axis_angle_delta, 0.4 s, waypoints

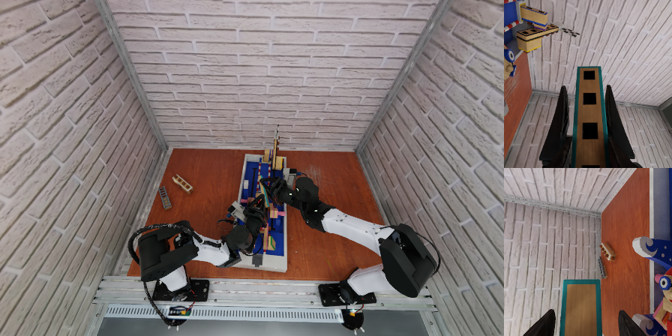R 333 5 229, 59 78 -22, 2 -29 -96, 53. L 269 11 230, 93 -34 13, -3 29 96, 31. Camera -118 50 890, 63 1 -78, 2 -100 1

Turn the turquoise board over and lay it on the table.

right position: 0.0 0.1 0.3; rotation: 0.60 -0.79 0.15 0.5; gripper: 0.0
left position: 0.0 0.0 -0.1; rotation: 0.94 0.33 -0.02 0.4; gripper: 0.0
